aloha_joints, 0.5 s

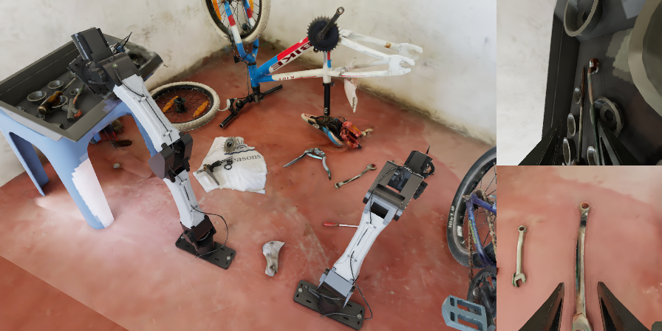R joints -15 123 82 -6 5 5, 534 -361 45, 64 -25 -73, -36 -93 0, 45. L joints 75 104 148 -68 2 74, 119 631 486, 27 87 -41, 17 -46 -87, 45. Camera -431 -162 983, 62 30 -72, 43 -90 -1
[1.315, 1.813, 2.578, -1.188, 0.043, 1.283, 0.49, -0.254, 2.149, 1.440, -0.105, 0.085, 0.083, 0.48]

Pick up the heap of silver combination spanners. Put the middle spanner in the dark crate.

[1.279, 1.703, 2.570, -1.053, 0.125, 1.198, 0.49, -0.254, 2.149, 1.440, -0.105, 0.085, 0.083, 0.49]
